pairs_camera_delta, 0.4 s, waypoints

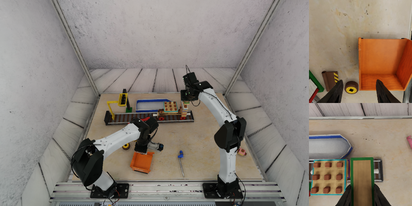R 208 -35 898, -2 14 99, 100 -2 3, 31. L -63 269 794, 1 66 75, -21 73 -65, 52. Camera 880, -1 -66 -75

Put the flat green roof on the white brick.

R: position x=+1 y=+9 z=+14 rotation rx=-0.3 ry=+0.7 rz=-0.1 grip=-31 | L: position x=+0 y=-1 z=-1 rotation rx=+0.6 ry=+0.0 rz=-0.6 grip=+1
